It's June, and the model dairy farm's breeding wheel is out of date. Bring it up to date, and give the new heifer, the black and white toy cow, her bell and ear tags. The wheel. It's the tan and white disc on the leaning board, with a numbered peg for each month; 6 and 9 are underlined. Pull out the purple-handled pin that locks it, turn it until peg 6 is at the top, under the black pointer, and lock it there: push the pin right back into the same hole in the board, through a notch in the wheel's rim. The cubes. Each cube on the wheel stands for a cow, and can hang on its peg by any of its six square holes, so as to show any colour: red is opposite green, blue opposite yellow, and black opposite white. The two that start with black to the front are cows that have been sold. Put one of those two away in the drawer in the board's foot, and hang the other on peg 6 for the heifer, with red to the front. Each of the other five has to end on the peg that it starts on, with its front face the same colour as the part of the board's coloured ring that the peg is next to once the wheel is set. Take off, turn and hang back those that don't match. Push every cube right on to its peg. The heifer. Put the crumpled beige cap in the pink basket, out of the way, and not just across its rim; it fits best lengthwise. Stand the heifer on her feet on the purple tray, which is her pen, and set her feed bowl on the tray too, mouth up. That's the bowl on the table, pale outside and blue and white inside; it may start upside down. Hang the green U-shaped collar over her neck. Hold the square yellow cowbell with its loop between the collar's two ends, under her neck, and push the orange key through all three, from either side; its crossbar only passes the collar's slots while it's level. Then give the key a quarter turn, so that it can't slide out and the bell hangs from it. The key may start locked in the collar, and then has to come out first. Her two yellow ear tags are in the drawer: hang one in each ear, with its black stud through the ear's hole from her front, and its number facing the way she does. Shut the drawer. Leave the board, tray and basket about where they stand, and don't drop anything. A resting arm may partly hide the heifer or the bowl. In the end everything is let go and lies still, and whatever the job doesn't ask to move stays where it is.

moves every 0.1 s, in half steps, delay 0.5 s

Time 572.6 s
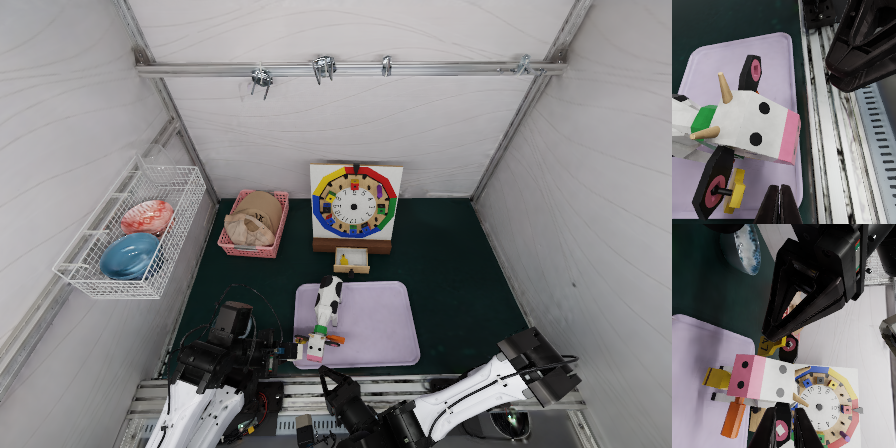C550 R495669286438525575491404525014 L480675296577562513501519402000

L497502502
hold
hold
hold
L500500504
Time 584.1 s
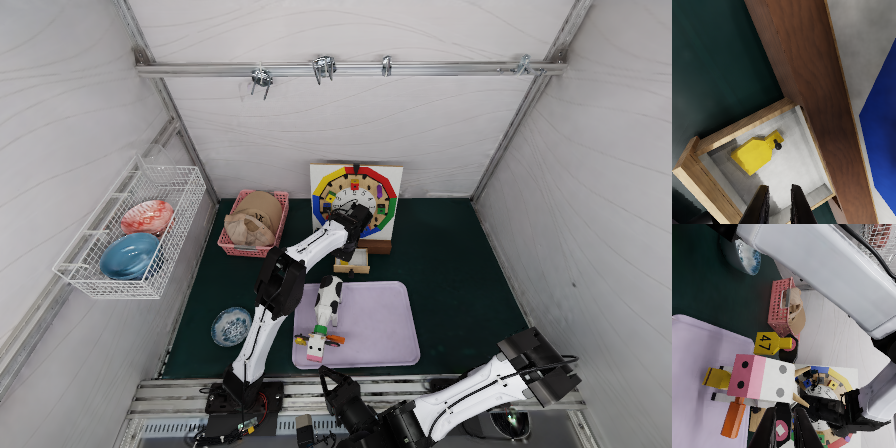C550 R495669286438525575491404525014 L509699388500594534540469586012

L504508502501500497500
L507516507502500496500
L505524508
L505534508
L502538503
L500534504499498498500
L499524503
L498520501
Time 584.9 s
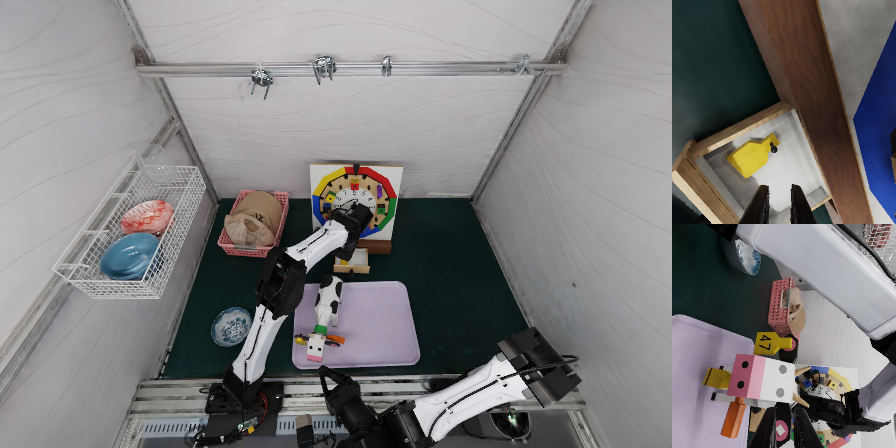C550 R495669286438525575491404525014 L509699389499594535540468586012

L496522498497498499500
L492528495
L493524497
L493520497
L494514499
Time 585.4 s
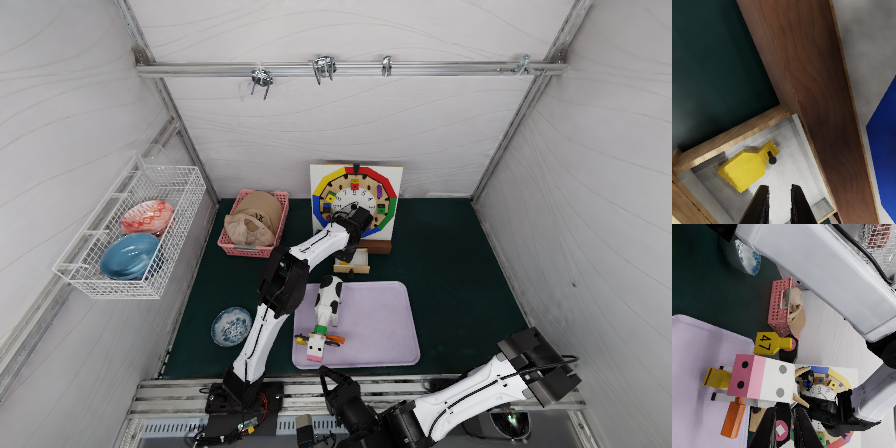C550 R495669286438525575491404525014 L510703390500594535539468586012

L496512498
L496512498
L496512498
L497508499
L498504501
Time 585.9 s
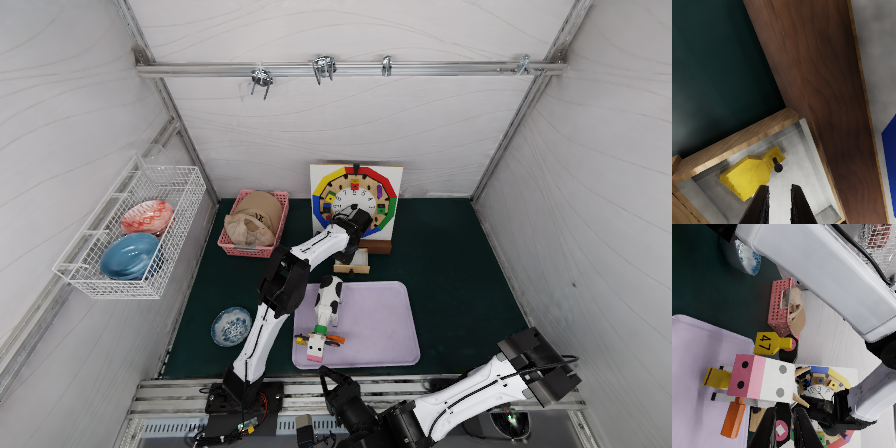C550 R495669286438525575491404525014 L509706389499594535539468586012

hold
hold
hold
hold
hold
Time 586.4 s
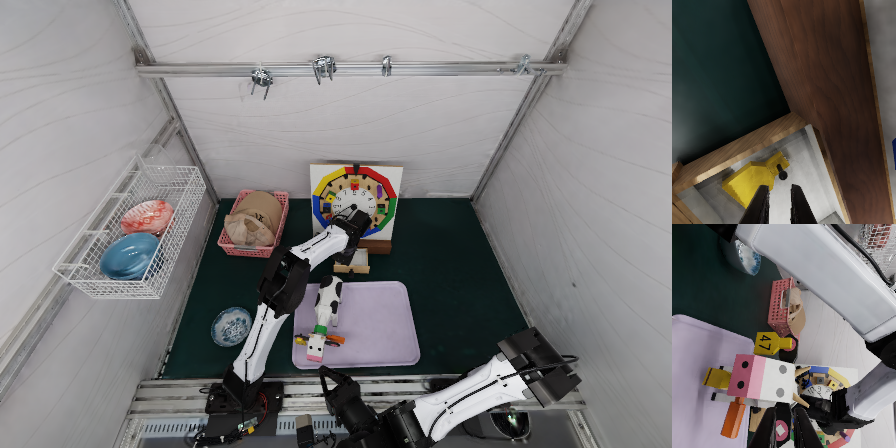C550 R495669286438525575491404525014 L508707389499594535539469587012

hold
L501504502
L502506503
L501512506
L503516508
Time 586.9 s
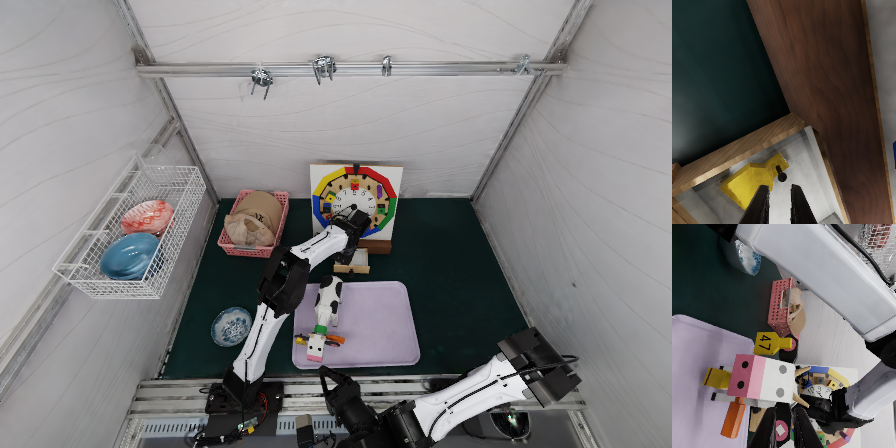C550 R495669286438525575491404525014 L509707389499594534538469587012

L501514509
L501512509
L500512507
L499508506
L499508503
L498506501
L498504501
L498504501
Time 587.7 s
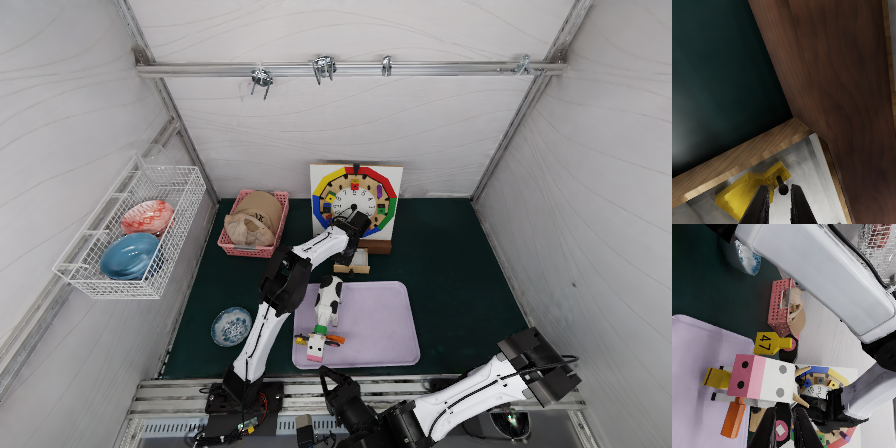C550 R495669286438525575491404525014 L509710390499594534538469587012

hold
hold
hold
hold
hold
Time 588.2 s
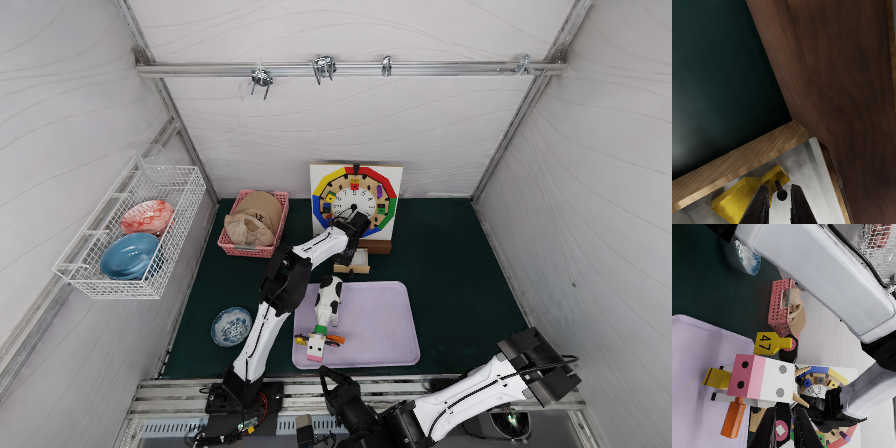C550 R495669286438525575491404525014 L509710390500594534538468587012

R512512497492502498500 L500502500498502501487
R526522493482504494500 L500502500498502501487
R547522485466512495500 L500502500498502501495
R562514478454518494500 L500502500498502501495
R571502482442528494500 L500502500498502501495
R581502490435536491500
R584504514426548487500
R585510530420556482500
R578508546416562482500
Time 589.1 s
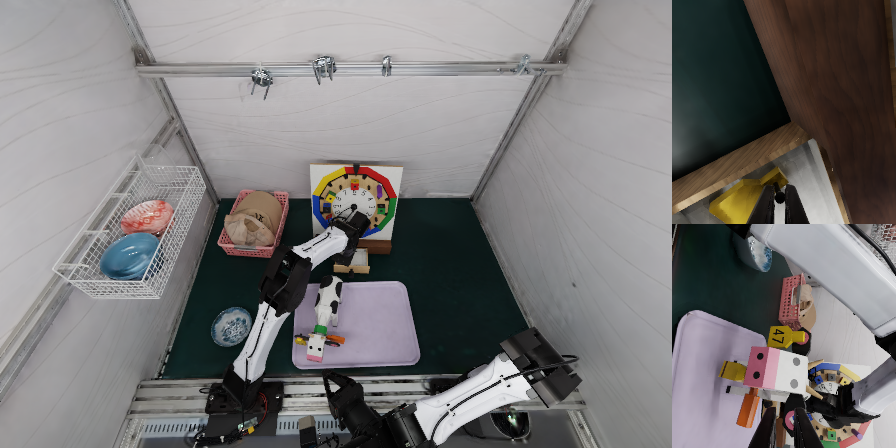C550 R498670283440534573491407537014 L509711390500594534538468587006

R574504555414566483500
R571502550414566488500
R570498544412566491500
R567494539414566497500
R562488535414566502500
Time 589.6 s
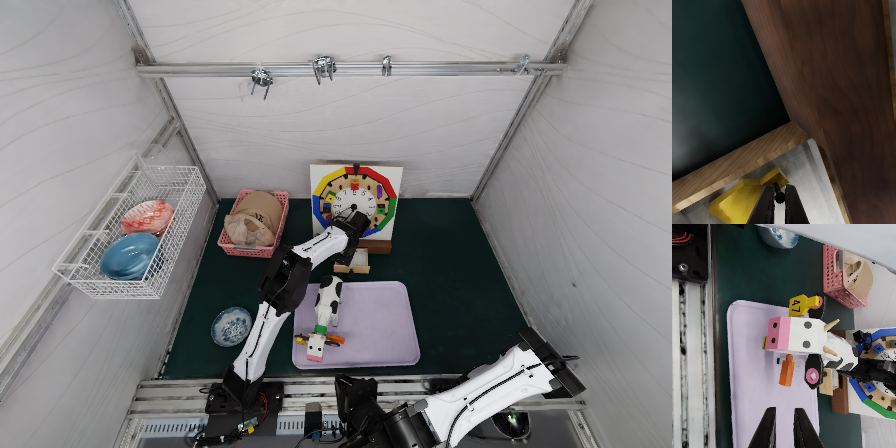C550 R506665283457566561507435575014 L509711391500594534539469587006

R559482529414566506500 L499496494497500502495
R555476527415566511500 L497490488
R550472528417566514500 L494464483497502507495
R546470525417566519500 L493438478497506507495
R542468526418566520500 L493400474507520512495
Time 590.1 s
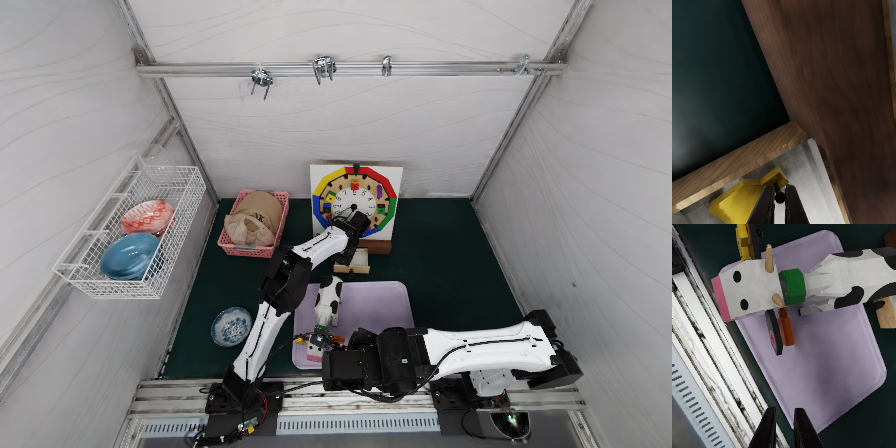C550 R513662297478591534546479586014 L509711391500594534539469587006

R538466523419566525500 L497364476522536512495
R535462525419566529500 L494332468539558521495
R531462528419566532500 L491308456551574525495
R528460530421566535500 L498316456556582533495
R525458532421564540500 L505338459558584539496
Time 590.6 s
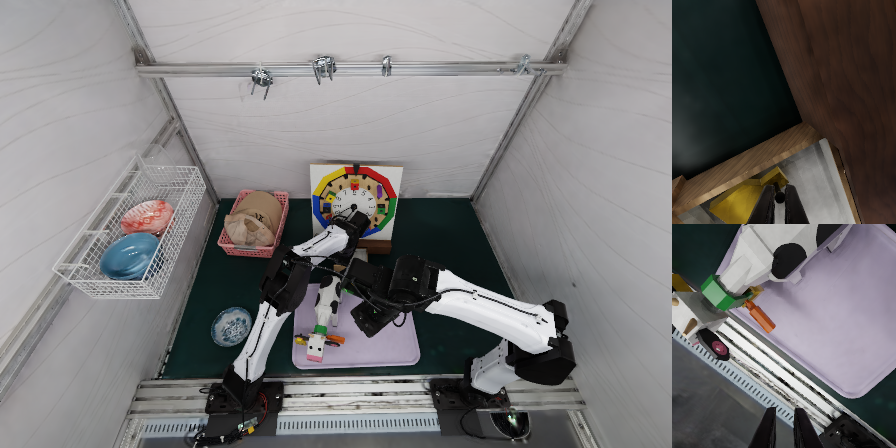C550 R520657309475597503579518559014 L507710389497595530541474587006

R524460535422564544500 L518370479559582546496
R524466539421564547500 L524392485561578552496
R526466545420562550500 L528398492562574553496
R524460553422560553500 L531392493563570555496
R524458577422560553500 L531382493566566556496
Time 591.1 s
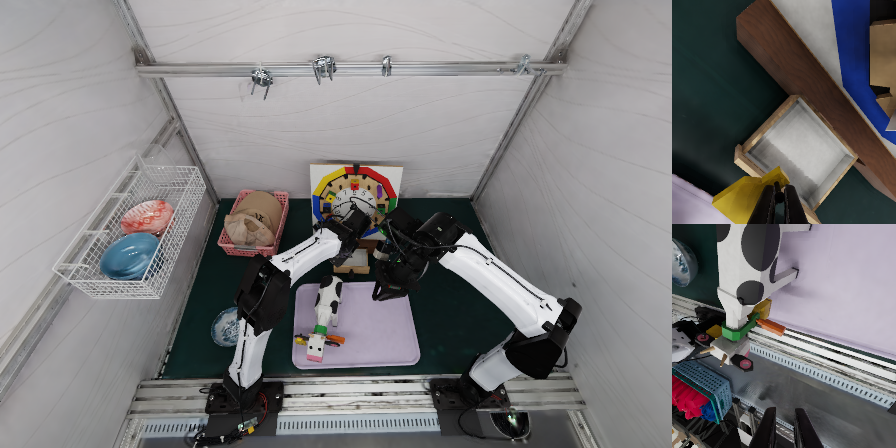C550 R528650324448583480585552496014 L505685379498587548578471556005

R524464598419558551500 L530374491567562557496
R524472622418552549500 L529374486567556562496
R524470636424548548500 L528372485568552564496
R518470609444536539500 L528372480567544566496
R516474575461526529500 L526372477567540569496
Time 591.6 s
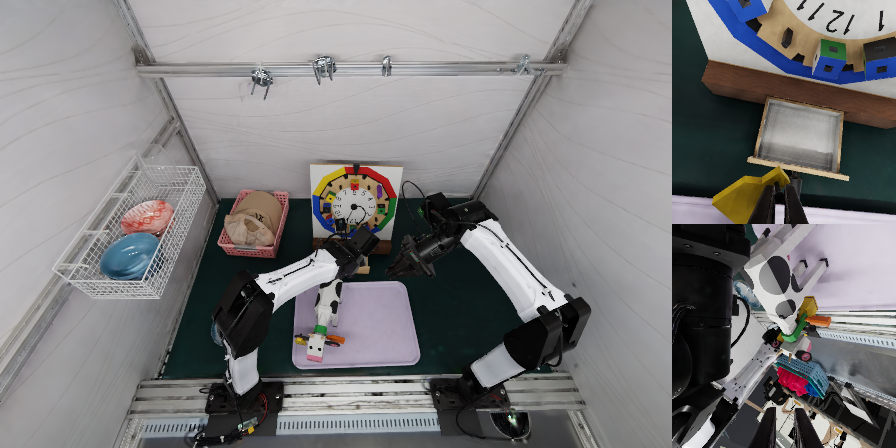C550 R535645336422559480559558444014 L509679373499574567599494509005

R507478533477512519500 L524366473565532570496
R503484512487506513500 L521366470563526571496
R502490503490502511500 L519364467560518573496
R502494499489502509500 L519364462558514574496
R503494498489502509500 L524372466553506573496
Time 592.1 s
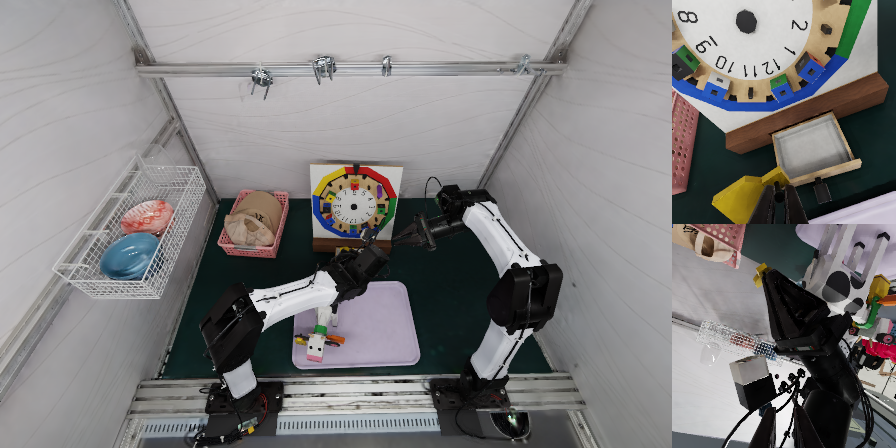C550 R542644363406532492521537409014 L517669368502549587584546472005

R503496498489502509500 L529384470550502572496
R502496499489502509500 L549422491543496565496
R503496498489502509500 L564460507535494560496
R503498498490502506500 L562484516523494537496
R503502498490500504500 L549482514517496515496
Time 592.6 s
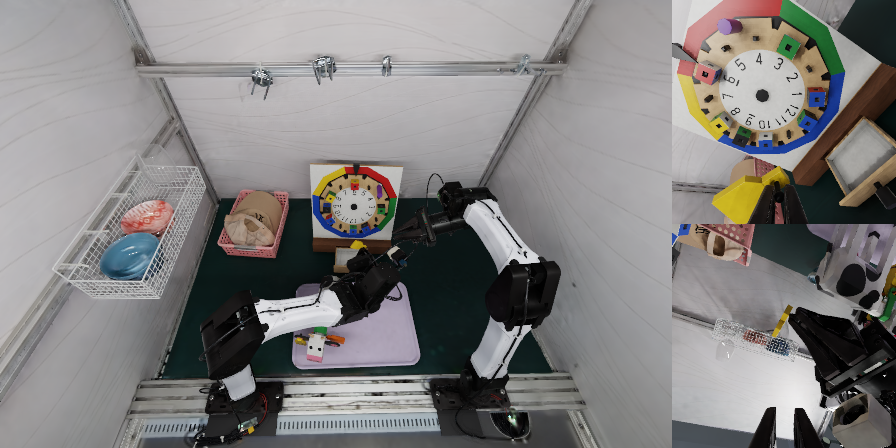C550 R542643364405531493519536409014 L524658362501525597544587477005

R501504497492500503500 L525454503514498492496
R499504498 L511436495513500480496
L502434492511500476496
L502438492511500476496
L502440492511500476496
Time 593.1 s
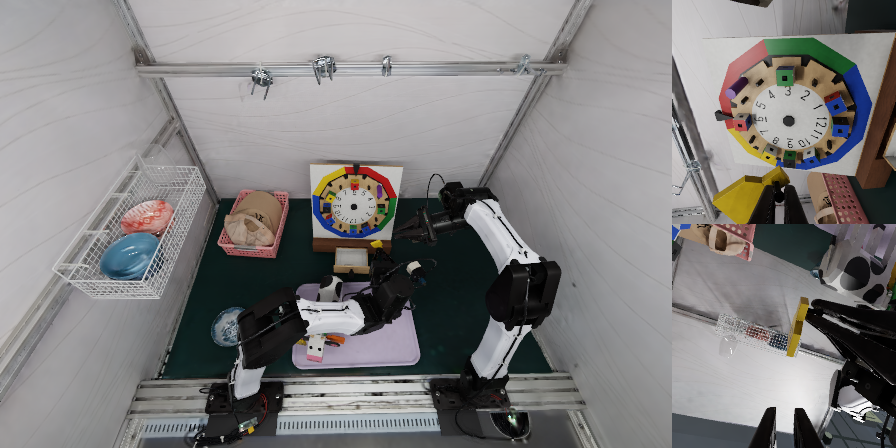C550 R542642365404527493517535408014 L536661364496508600494599492005

L502440492510502475496
L502446492510502478496
L499456491506502482496
L497464495504500488496
L496472498504500491496
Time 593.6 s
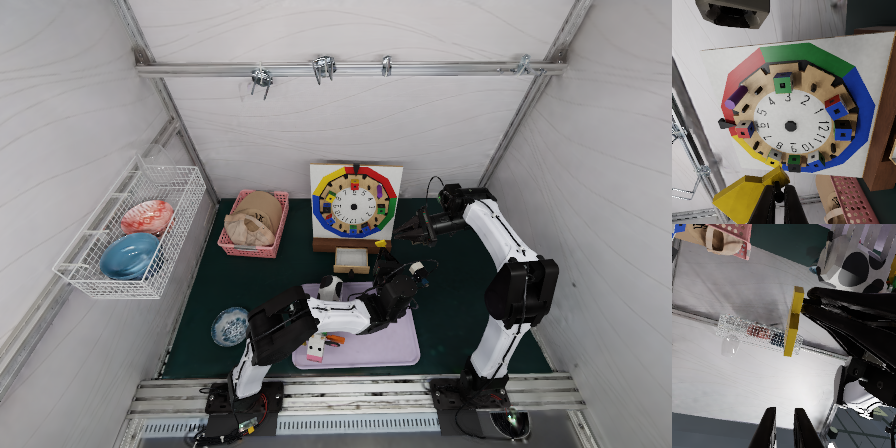C550 R542642365404526492516532407014 L538661365495505600490599494005

L497486499501500494496
hold
L500508500
L500508500
L500508500
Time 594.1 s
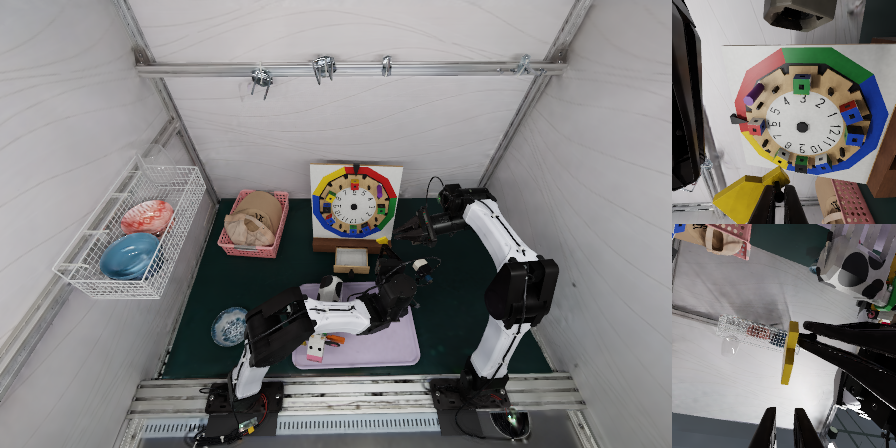C550 R542642365404526492516532407014 L538654364496502600499600498005

L500508500
L500508500
L500506500
L500504500
hold
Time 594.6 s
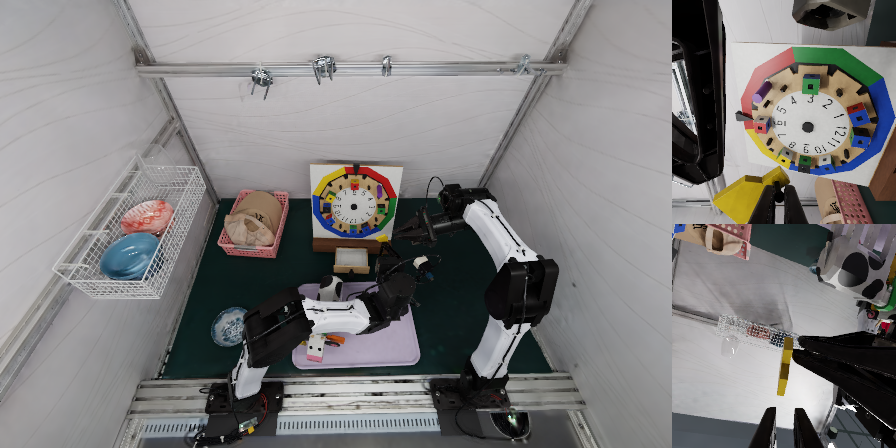C550 R542642365404526492516532407014 L538653364496501600501600499005

hold
hold
R493500500493502500500
R485502502487502499500
R482502504481502500500
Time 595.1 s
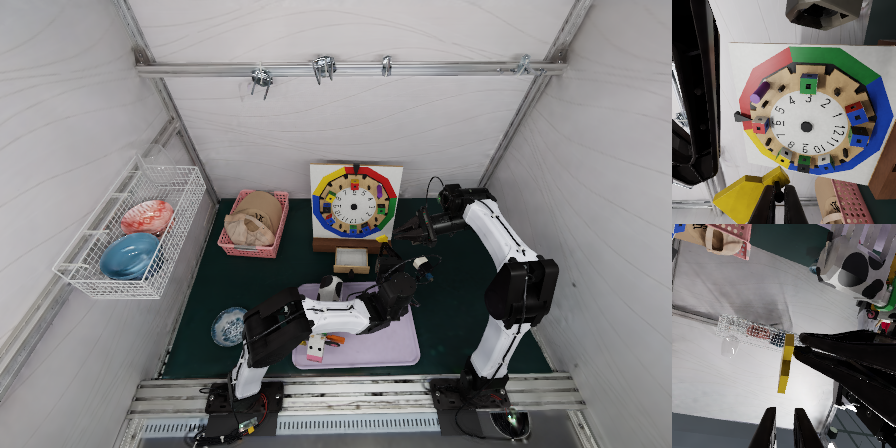C550 R542642365404526492516532407014 L538654364496502600500600498005

R483500506484502501500
R482502502486500500500
R481506500486500500500
R480508498486498500500
R482508497487498501500
R488504500491500501500
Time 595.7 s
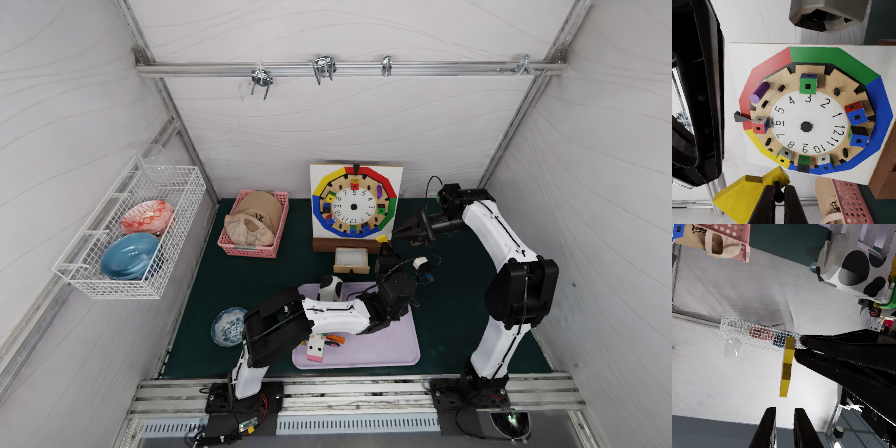C550 R541643365404526492515527405014 L538654364496502600500600498005

R492504503493500500500
R494502501494500501500
R494500501
R494500501
R494500501
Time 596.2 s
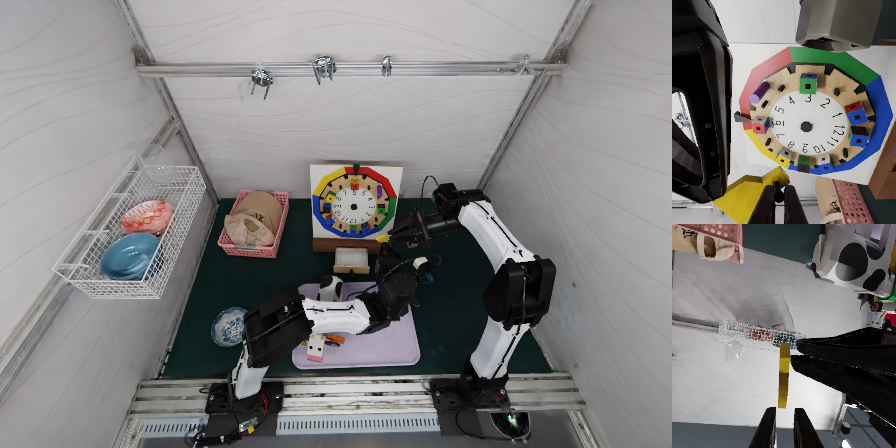C550 R539644365404526490516522404014 L538654364496502600500600498005

R497500502
hold
hold
hold
hold
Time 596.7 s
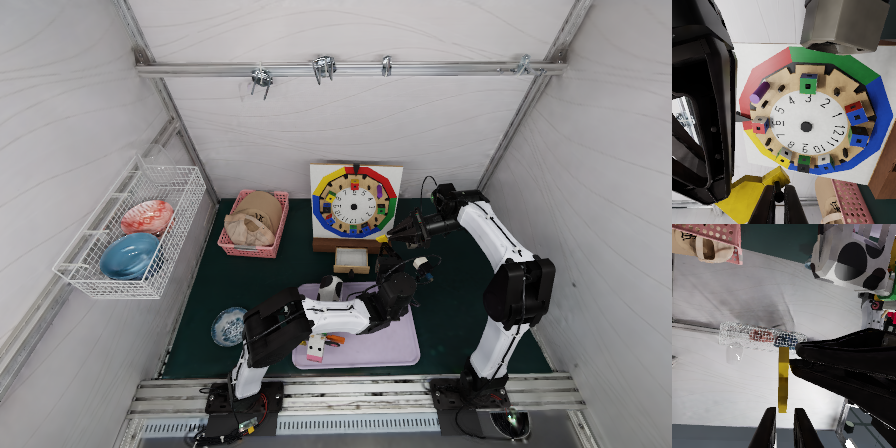C550 R538644365404526490516520403014 L538654364496502600500600498005

hold
hold
hold
hold
hold
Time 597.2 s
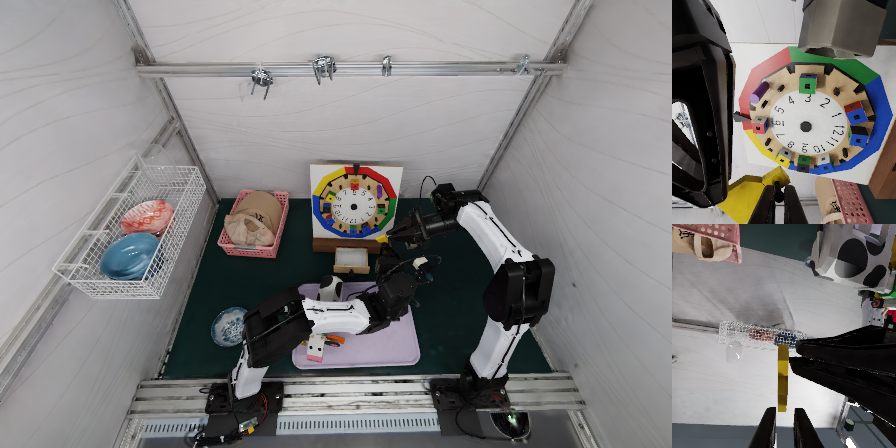C550 R538643364404525490516520403014 L538654364496502600500600498005

hold
hold
R495502503
R488502507502502499500
R483502506
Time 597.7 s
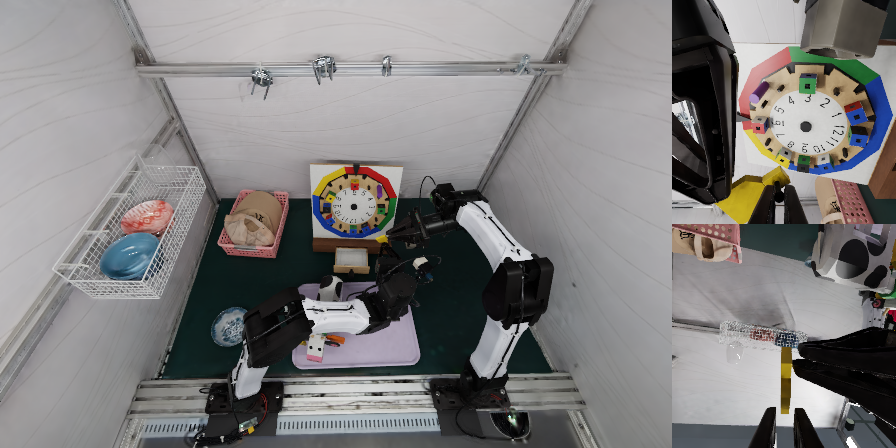C550 R538644365404525490516520403014 L538654364496502600500600498005

R479504504
R479504501
R487498499507502500500
R491496494509502499500
R493496488509500499500 L504500500
R492496486508498497500 L503500498
R494496487506500499500
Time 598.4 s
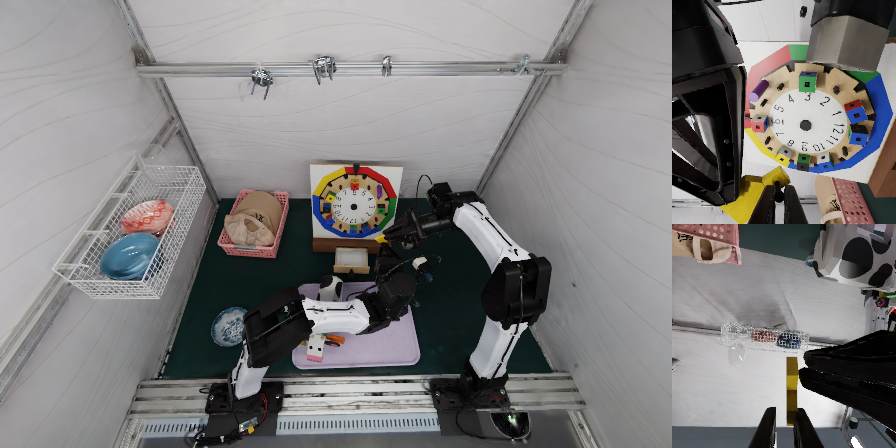C550 R535645366404525489516517403014 L537654364495502600500600498005

R498494489506500499500
R501494490506500499500
R500492493508500497500
R500492493508500497500
R500492493509500499500
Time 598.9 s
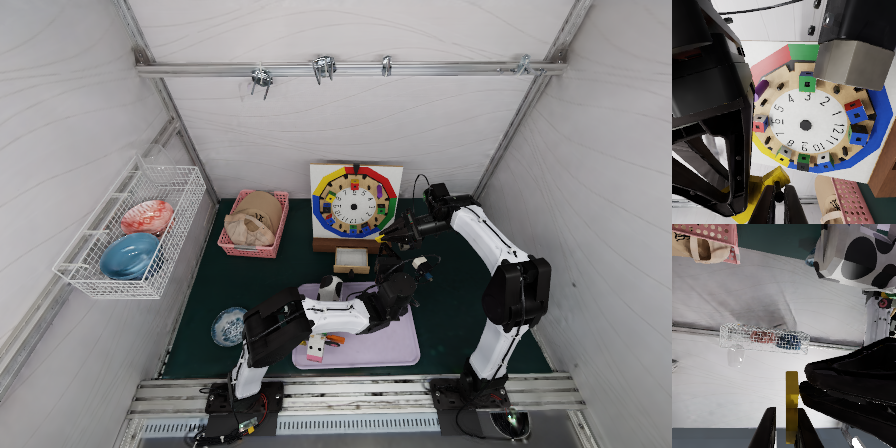C550 R533646365404524488516516403014 L538654364495502600500600498005

R501496494506500499500
hold
R501508502
R499510503
R499508503
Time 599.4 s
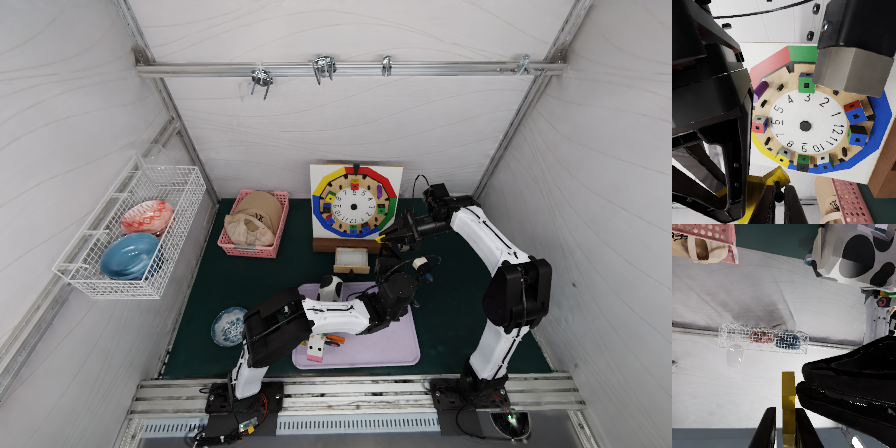C550 R533645365404524489516517403014 L538655364495502600500600498005

R500506500
R500504500
hold
hold
hold
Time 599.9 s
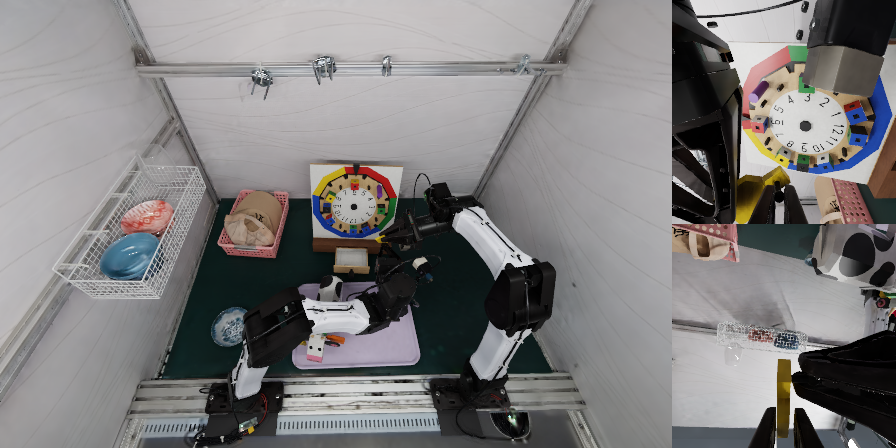C550 R533644364404525489516519403014 L538655364495502600500600498005

hold
R499502503500500500486
R499502503500500500486
R500502500500500500495
R500502500500500500495
R500500500500500500495
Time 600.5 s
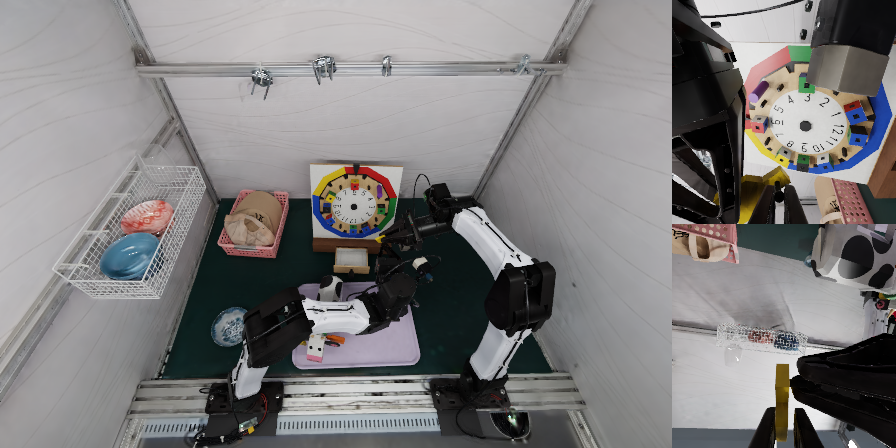C550 R533645364404525489516519403014 L538655364495502600500600498005

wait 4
L501498502500500500514
L501498502500500500510
L501498502500500500507
hold
hold
hold
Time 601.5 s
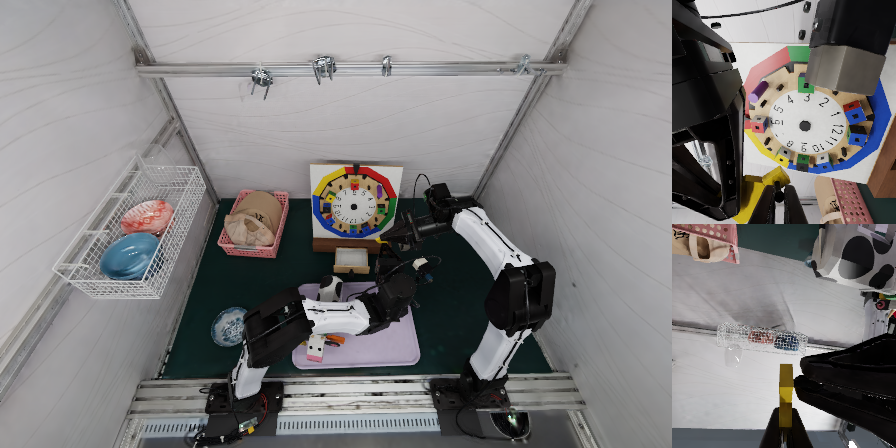C550 R533645364404525489516519403005 L538655363495502600500600498006

L501500490
L502500480
L503498467496508493500
L502496454492516491500
L487486464477532474500
L478482481462548462500
R505502497 L456484483447554449500
R510502494501500497495 L434496482433554443500
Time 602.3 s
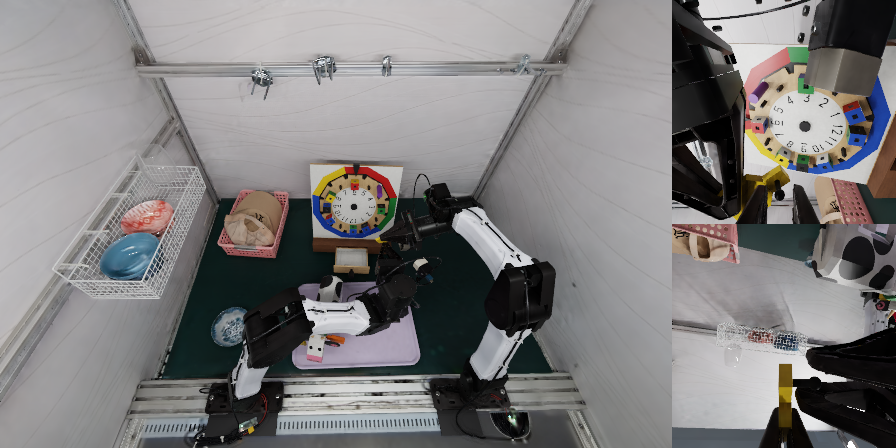C550 R533645364404525489516520403005 L538655362496502600500600498015

R514498477510494494495 L421528460422546443500
R518492461518490491495 L419550438412542446500
R508478429540480485495 L419572412405536451500
R499466404560472479495 L416582397400530454500
R489458389579462476495 L416590378397524456500
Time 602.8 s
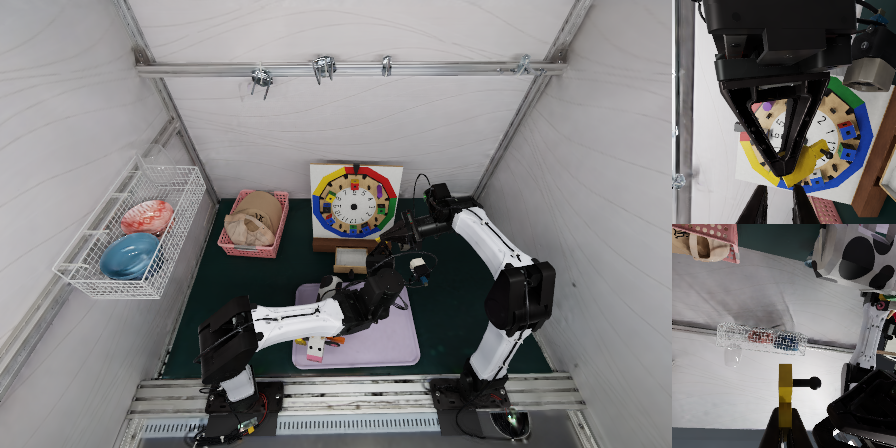C550 R533645364404526489516520403005 L533643356522513597520596482015

R483464383588456475495 L417592368394518458500
R481494406591454476495 L423594357391512462500
R480522430591454476495 L425592354391508465500
R477536448593454479495 L432590347390506467500
R475536459597454482495 L436588344389502470500
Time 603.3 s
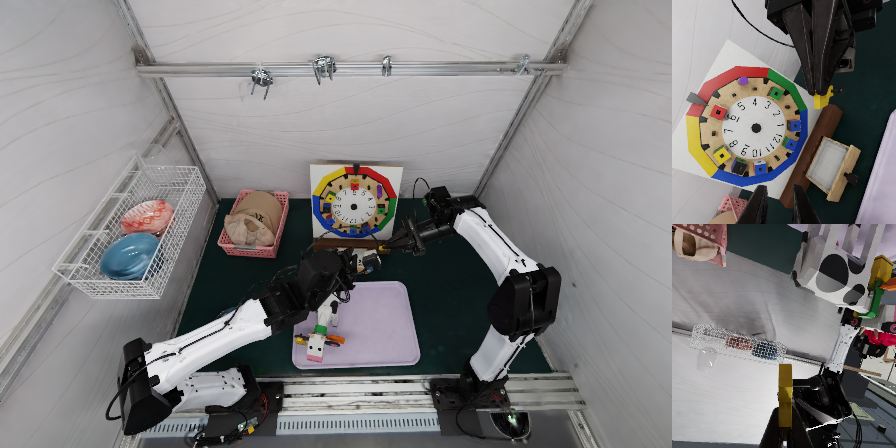C550 R533644354408536485528535411005 L512640346552537577544566439015

R469528462604456489495 L442584340388500471500
R466520465607456494495 L445578341387500474500
R464514466609460500495 L454574352394498477500
R459510472609462505495 L460570360400498480500
R454506472611464511495 L473556397428500486500
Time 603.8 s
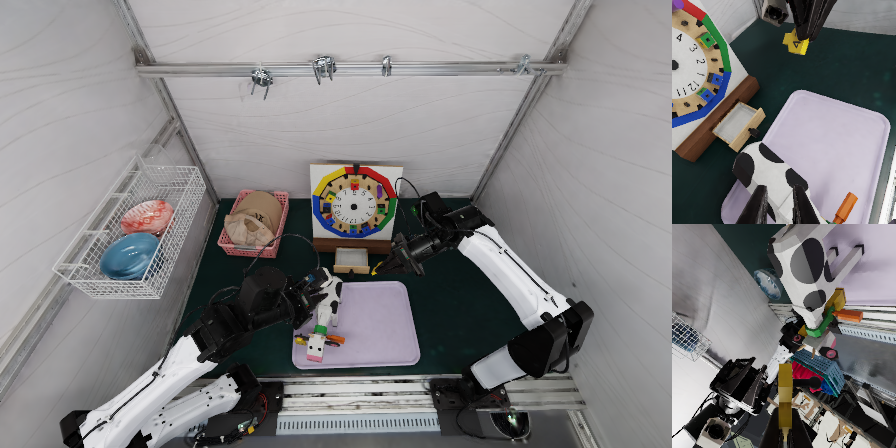C550 R526645332421558481560569459005 L493648318572554544551503414015

R451500474611466515495 L481542436450498491500
R446492475611470523495 L494528471473498498500
R443484472611474530495 L499522491485498502500
R439476467610478540495 L502516496492500503500
R436466462610480547495 L500516504493498504500
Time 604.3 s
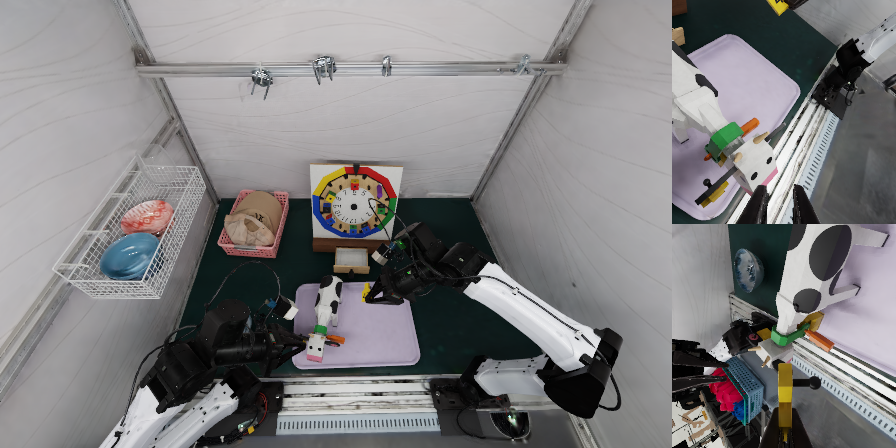C550 R520652316427568493565573523005 L483657293582554518547451426015

R433460457603482556495 L500514507495496503500
R431452454599484563495 L501514506495498503500
R437464467586488566495 L502514503495500503500
R442472479577488567495 L501514502495500503500
R451494505563494560495 L501512502
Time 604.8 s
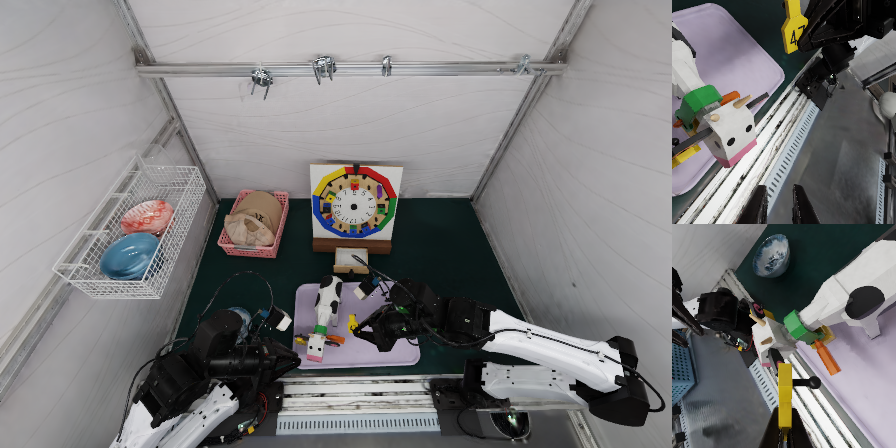C550 R512662299419559508542548577005 L482659290584553513546444431015

R460508518552496550495 L501508502
R472518520535498530495 L503504501
R484522520521500515495 L502504499
R487488517512502516495
R489472516506504517495
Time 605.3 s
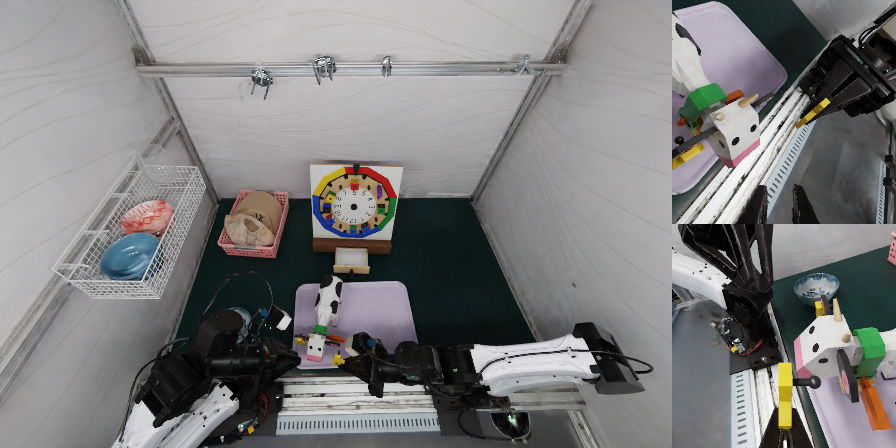C550 R504673288408537512519514597005 L481660290583554514548444432015

R490464514504504518495 L499500506
R491466513503504517495 L500498504
R493472511504504514495
R496476512503504512495
R495480510501504509495
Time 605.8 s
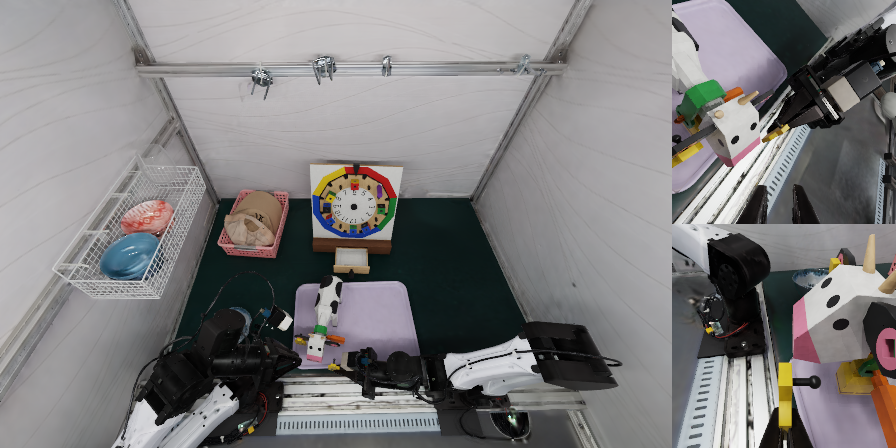C550 R502687289406532514514498599005 L482661290583554513547443433015

R498486508501504506495 L499496503
R499492506
R499496503
L501496497
L501496497
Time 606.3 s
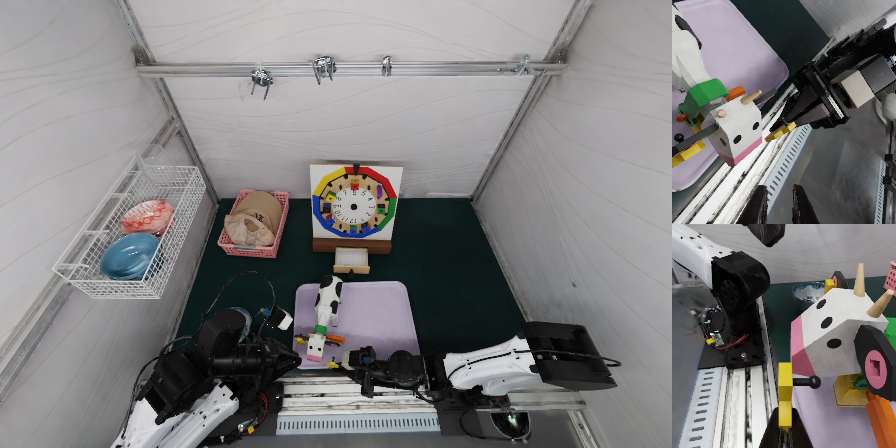C550 R501684290405527515514497599005 L482661290583555513548443434015

L501498497
L501498497
L500498496
L500498496
hold
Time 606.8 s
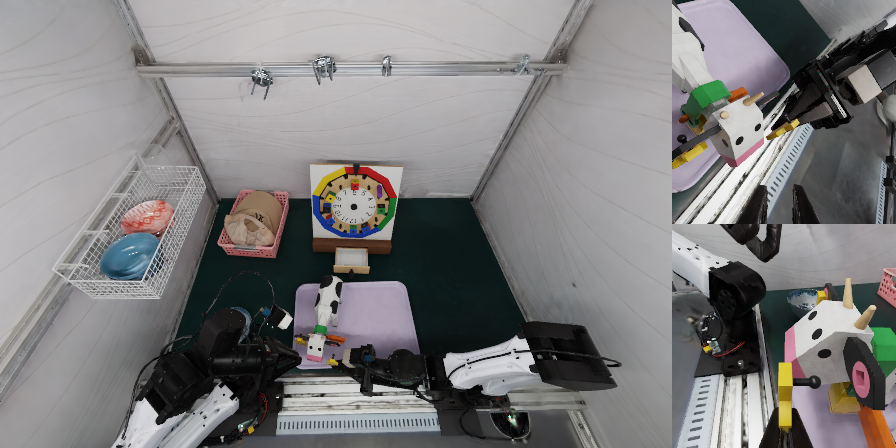C550 R501682291405525516516497599005 L482661291583555513549443433015

R501504502
R500506504500498496495
R501506509
R501506516
R500504512
R499502510498498497495
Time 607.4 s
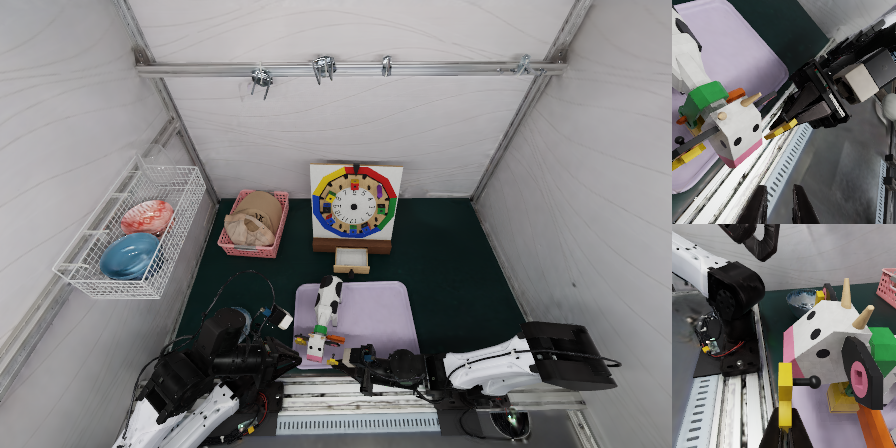C550 R501682291405525517516497599005 L482661291583555513548443433015

R498500508499498498495
R497500507
R498496504
R496496498
R496496498
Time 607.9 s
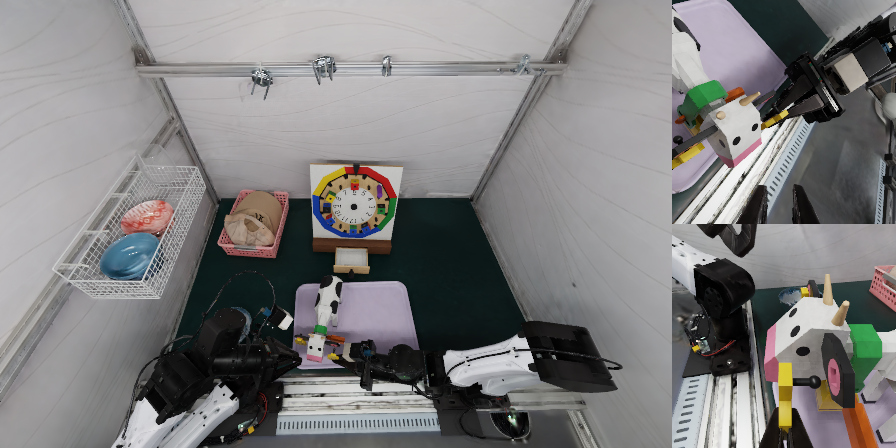C550 R501683294405526519518497598005 L482661290583555513548443433015

R496496498
R496496498
R496496498
R496496498
R496494498
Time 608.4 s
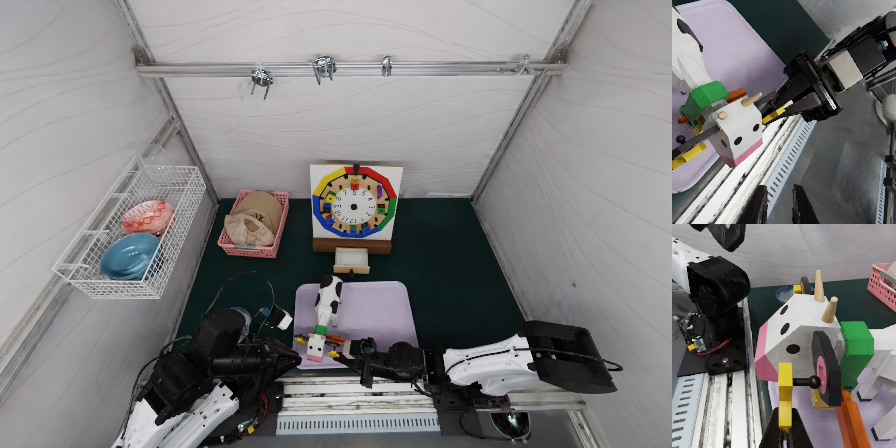C550 R502683295406527519519497598005 L482661291583555514548443433015

R497494499
R498496501
hold
hold
hold
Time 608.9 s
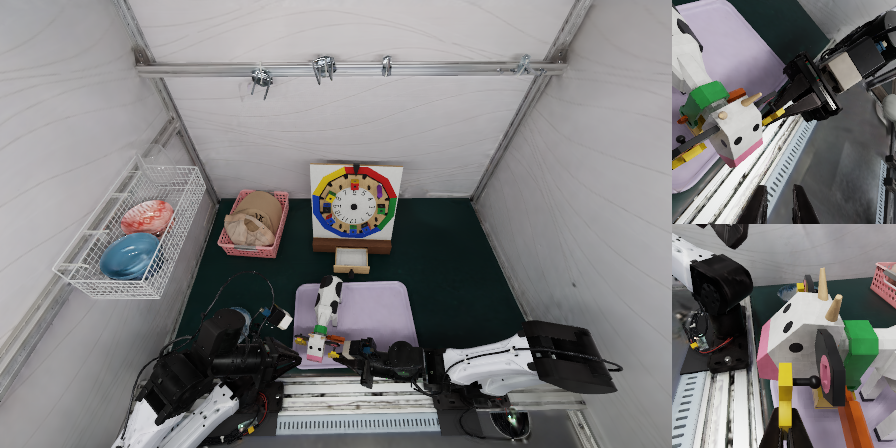C550 R501684295405527518518497598005 L482661291583555514548443433015

R499498503
hold
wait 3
R501500502
R502498503500498500495
R503500508
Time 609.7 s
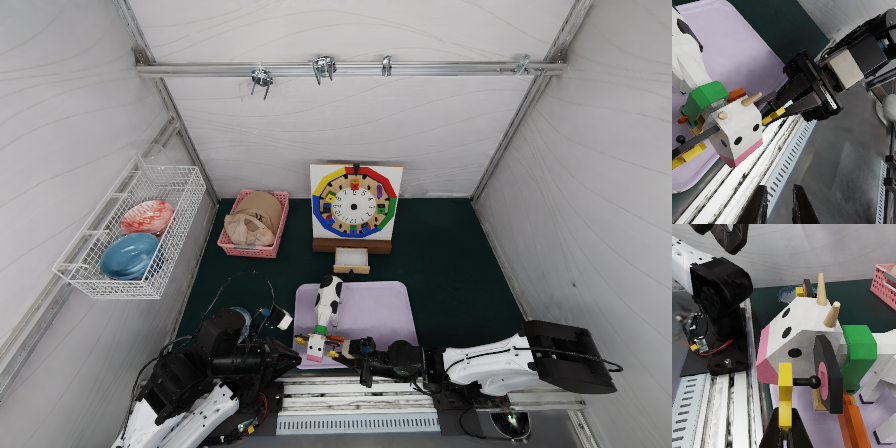C550 R501683295405527518518497598005 L482661291583555514548443433015

R502498511500500500495
R501498506
R501498506
R502498503
R502500503
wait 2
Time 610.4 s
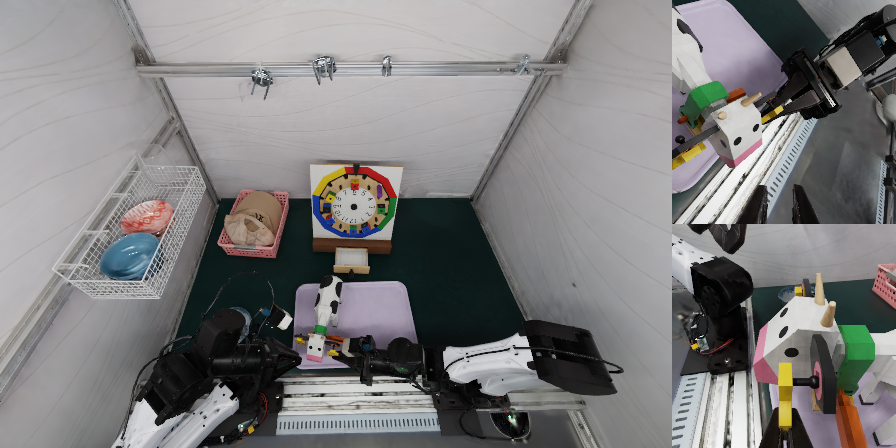C550 R501683296405527516516497599005 L482661291583555514548443433015

hold
R501498506
R503498508
R503500512
R502502515502502499495
R501502509
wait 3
R500502500500500500523
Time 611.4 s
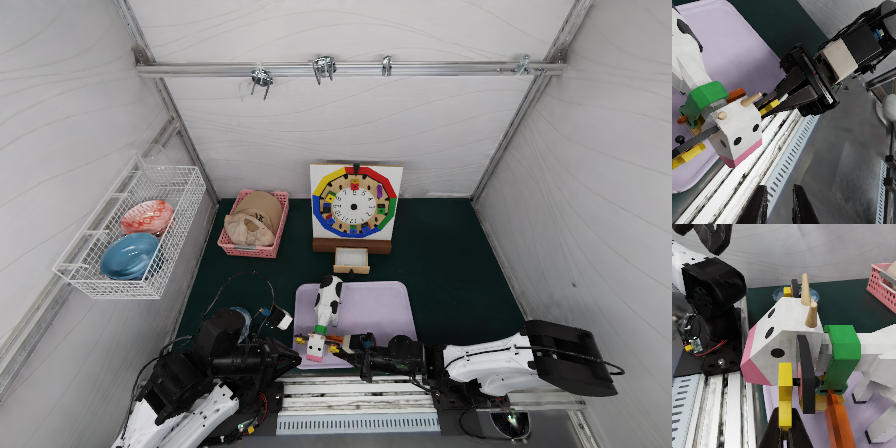C550 R502683299406527519519497598005 L482661291583555514548443433015

R500502500500500500523
R500502500500500500517
hold
hold
hold
hold
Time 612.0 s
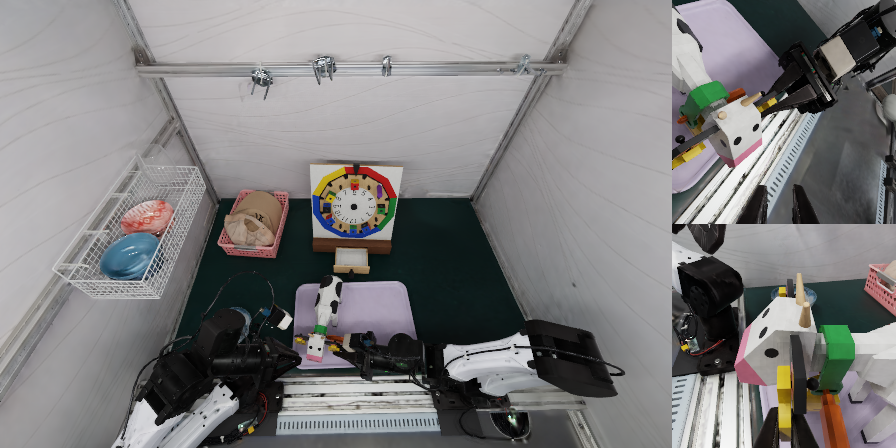C550 R502683299406527519518496598018 L482661291583555514548443433015

hold
R510504496499498498500
R522508493499498494500
R532506492499498494500
R538508488499498494500
R538518488497498492500
R531526490497498488500
R531516490497498492500
R531500490499498498500
R525502491
